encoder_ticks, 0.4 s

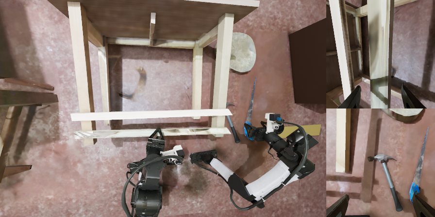R joints -41 91 110 -88 -17 -36, 273 -395 306, 46 -1 -89, -3 -100 0, 92. L joints -14 83 113 -80 8 83, 307 117 376, 58 -30 -76, -78 8 -63, 57. Camera 463 147 944, -8 -11 -99, -11 -99 12
1579,3079,3301,1044,1857,1637,92,1885,2987,3328,1135,2144,2994,57

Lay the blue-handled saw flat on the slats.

1579,3079,3301,1044,1857,1637,92,1885,2986,3330,1137,2148,2993,58
